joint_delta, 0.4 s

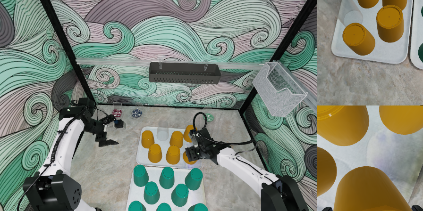R joints 26 93 61 -32 1 6, 342 -140 87, 42 17 -89, 35 -94 -2, 75. L joints 8 95 96 -80 36 92, 340 253 241, 25 -57 -79, -97 -12 -23, 92. Camera -46 39 852, 69 3 -72, 5 -100 1

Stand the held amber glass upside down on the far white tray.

R501499491508509499459 L501510506492499503501
